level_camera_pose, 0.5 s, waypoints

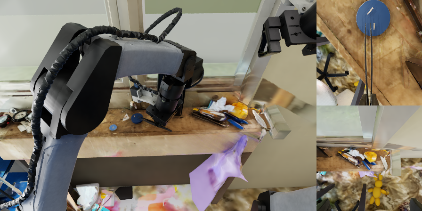R 267 233 371, 0 88 48, 100 -2 4, 93. L 3 493 382, -20 98 5, 55 7 83, 7. Camera 539, 0 73 68, 100 0 0
R567558343500588548600498504093 L501623346480598505555507583007

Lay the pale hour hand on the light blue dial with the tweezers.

L501623346488599506559502581006
